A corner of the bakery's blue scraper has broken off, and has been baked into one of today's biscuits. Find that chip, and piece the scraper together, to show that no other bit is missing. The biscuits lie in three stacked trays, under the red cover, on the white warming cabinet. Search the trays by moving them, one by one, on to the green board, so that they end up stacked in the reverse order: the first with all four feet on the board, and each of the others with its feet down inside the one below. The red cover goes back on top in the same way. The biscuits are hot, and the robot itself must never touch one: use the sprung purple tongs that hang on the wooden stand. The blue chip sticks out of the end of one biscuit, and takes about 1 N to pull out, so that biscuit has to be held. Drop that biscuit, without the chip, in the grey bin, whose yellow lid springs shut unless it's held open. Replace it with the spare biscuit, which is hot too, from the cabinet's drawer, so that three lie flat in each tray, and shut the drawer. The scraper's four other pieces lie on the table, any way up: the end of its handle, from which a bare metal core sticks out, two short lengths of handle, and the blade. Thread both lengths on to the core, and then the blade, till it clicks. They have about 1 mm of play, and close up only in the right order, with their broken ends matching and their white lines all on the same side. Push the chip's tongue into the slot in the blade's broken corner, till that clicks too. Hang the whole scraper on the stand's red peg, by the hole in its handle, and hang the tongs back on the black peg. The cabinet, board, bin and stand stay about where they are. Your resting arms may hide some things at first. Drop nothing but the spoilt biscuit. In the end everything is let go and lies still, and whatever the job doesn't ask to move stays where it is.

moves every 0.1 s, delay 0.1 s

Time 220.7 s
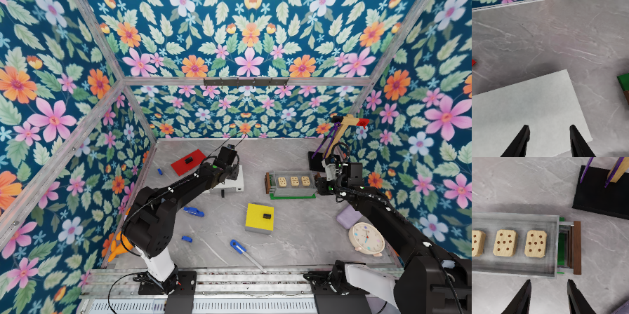C550 R591667351494577564600502508036 L491671372519576563597496475043

R491496495507498500500 L484495519512512494500
R488498491507498500500 L476499519512513494500
R491496495507499500500 L481497518511510495500
R492496496507499500500 L484495518511511495500
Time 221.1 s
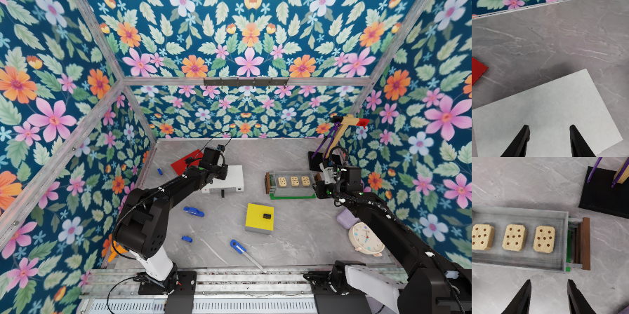C550 R588667348491575566599502510036 L481674375526572564595495468043

R492497496507499500500 L483495518512513495500
R490498493508498500500 L476498518512514495500
R493497495507499500500 L480498516511510496500
R493496496507499500500 L483499516511512496500
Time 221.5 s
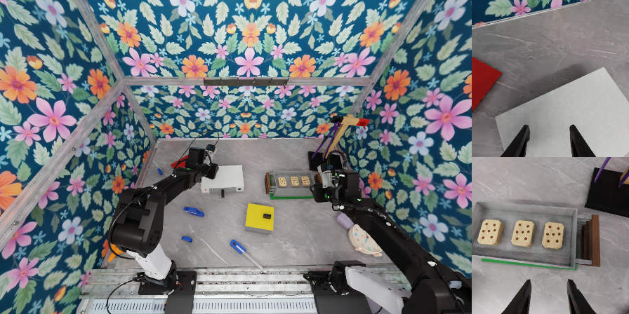C550 R585668346489573568599503513036 L471675378533568566592494461043

R493496496507500500500 L483503516510514496500
R490499493508499500500 L475508517510515496500
R493498495507500500500 L479512514507511497500
R494498496507500500500 L482515513507512497500
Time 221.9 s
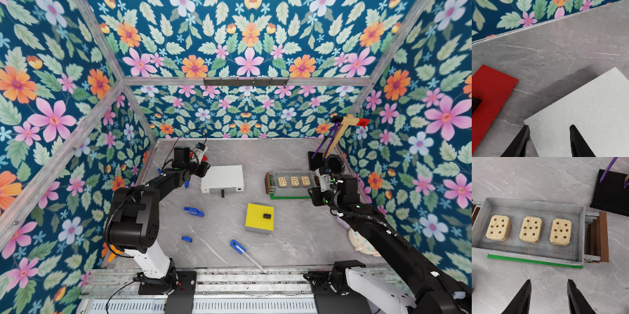C550 R582669343488570570599503515036 L461674382539562568588494454043

R493497497507500500500 L481513514508514496500
R491499494508499500500 L474514516509515496500
R494498496507499500500 L478510516508511497500
R494498496507500500500 L481505518510512497500
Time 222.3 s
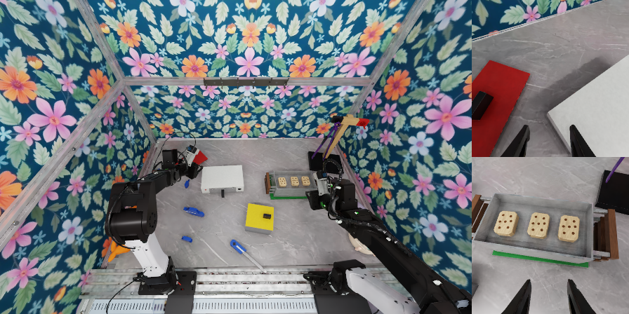C550 R580670341486568572599503517036 L451680383546560565585493447043

R493499496508500500500 L481504519511514497500
R490501493508499501500 L474508521511515496500
R494499496507500501500 L477509516509511497500
R495498497507500501500 L479512513508512497500
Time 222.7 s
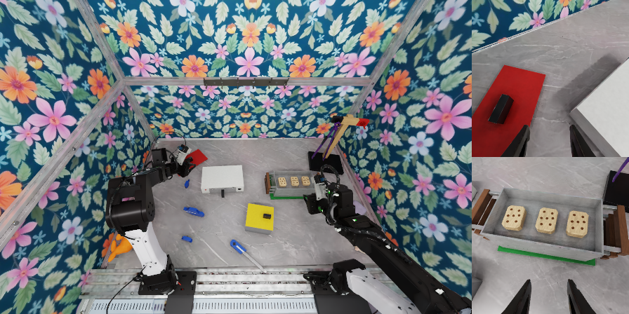C550 R577671338484566573598502519036 L441681388552554566580496440043

R493500497508500500500 L482514512507514496500
R491503495508500500500 L478516515507514496500
R494501496507500500500 L479517511505511496500
R496500499507501501500 L485517508504510496500
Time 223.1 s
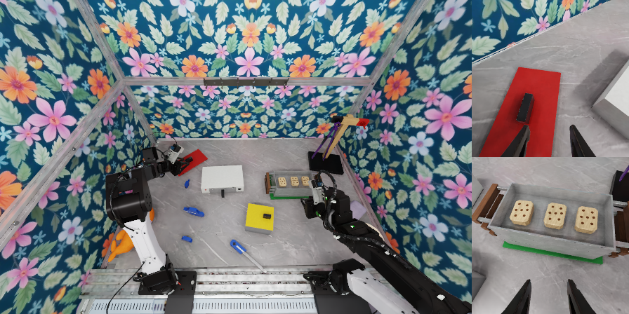C550 R574674336482564575598502521036 L432683393558550564575499433043

R497500500508501501500 L493516508503511496500
R496503499507501501500 L494516509503510496500
R497502500507501501500 L494517506502508496500
R498498502507501501500 L495517503502507496500
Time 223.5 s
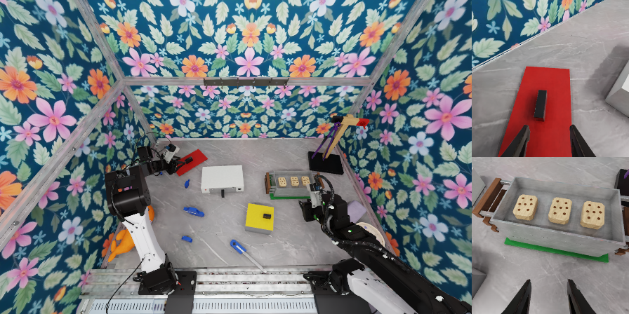C550 R573676334482563576598502522036 L427685396563547562570501428043

R498497502507501501500 L497516503501506496500
R498497502506501501500 L497515504501506496500
R498498501506501501500 L497515505501505496500
R499498501506501501500 L496516504501505495500
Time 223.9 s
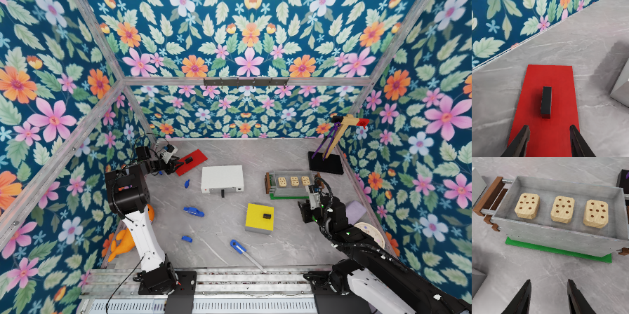C550 R572677334481561577597501522036 L425687397565546560567502426043

R499498500505501501500 L497516503501504495500
R500497501505501501500 L499515501500504496500
R500495502505501501500 L502513500500503496500
R500496502505501500500 L503511501500503496500
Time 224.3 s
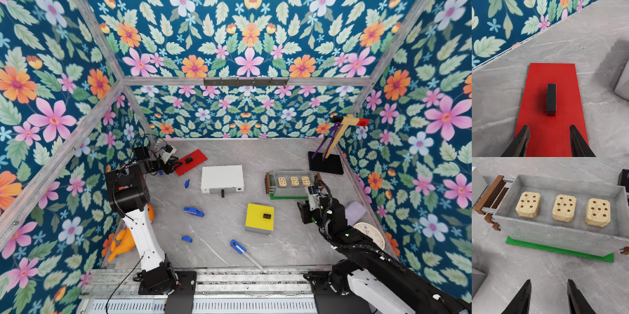C550 R571678334481560577597502522036 L423688398567545559566502425043

R500496502504501500500 L503511501500502496500
R500496501504501500500 L503511501500502496500
R501496501504501501500 L502511501500502496500
R501496501504501501500 L502511501500502496500
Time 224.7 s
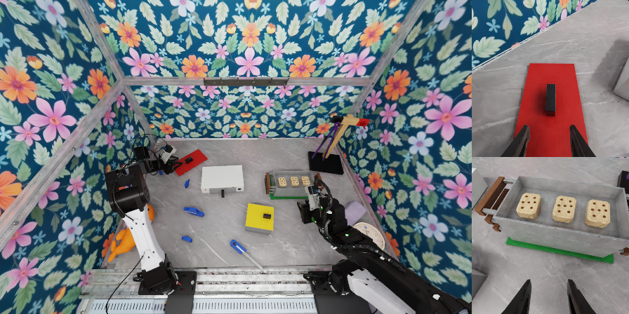C550 R571678334481560578597501522036 L423688398567545559566502425043

R501497501504501501500 L503511501500502496500
R501497501504501500500 L502511501500502496500
R501497501504501500500 L502511501500502496500
R501497501504501500500 L503511501500502496500
R500497501504501501500 L502511501500502496500
R500497501504501501500 L502511501500502496500
R500496501504501501500 L502511501500502496500
R500496501504500500500 L502511501500502496500
R500496501504500500500 L502511501500502497500
R500496501504500500500 L502510501500502497500
R500496501504500500500 L501506502
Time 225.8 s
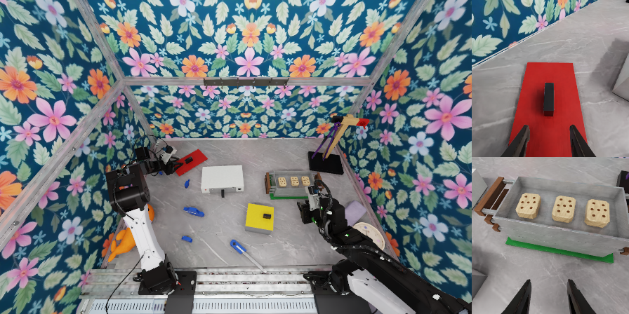C550 R571678334482560578598501522036 L424690398569544558565499424043

R500496501504501500500 L500501503
R500497501503501500500 L500500503
R501498502 L500502502
R501499502 L500503501
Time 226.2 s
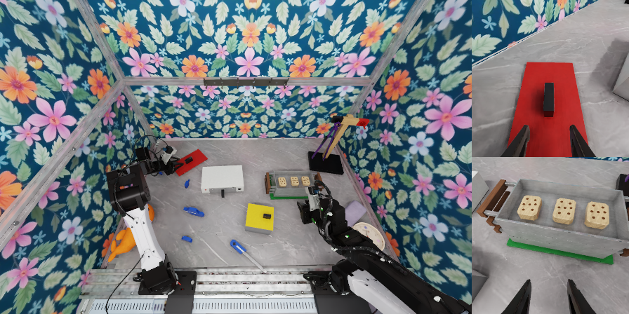C550 R571677334481558579598501522036 L424690398569543558564499424043

R501499501 L500503501
L500503501
L500503501
L500503501
L500503501
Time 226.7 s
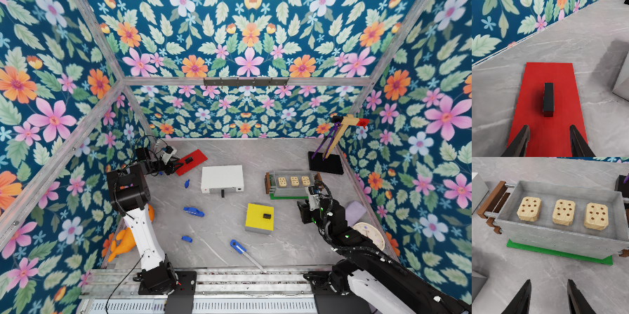C550 R571677334482558580598501522036 L424690398569543558564499423043

L500502501
hold
L499499502
L499499501
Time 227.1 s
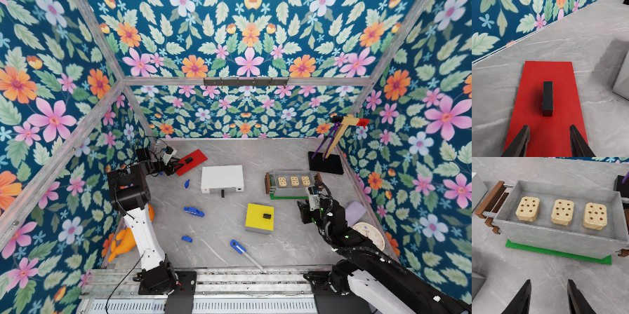C550 R571677334482557580598501521036 L424691398570543557564498423043

L502501505
L505504507
L509506510
L513507511
